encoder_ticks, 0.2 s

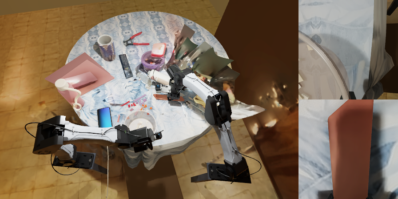R joints 33 145 126 -64 -12 -55, 412 -90 14, -2 23 -97, 100 -1 -2, 31. L joints -77 98 60 -29 -10 -1, 115 35 64, 26 -33 -91, -94 -31 -16, 4. Camera -108 3 924, 48 3 -88, 8 -100 1
2426,3698,3477,1317,1917,1418,31,1174,3164,2734,1714,1931,2032,4

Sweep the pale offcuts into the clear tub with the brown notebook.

2427,3691,3467,1325,1919,1418,52,1174,3164,2734,1714,1931,2033,19
